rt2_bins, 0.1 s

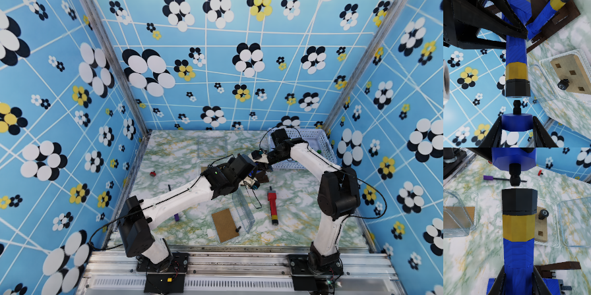R 359 -57 174, -7 83 -55, 96 21 20, 26. L 320 22 249, 81 -11 -58, -46 51 -73, 29. Camera -124 65 896, 64 1 -77, 1 -100 0

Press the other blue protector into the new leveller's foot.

0 128 128 128 128 128 128 254 128 128 128 128 128 128 255
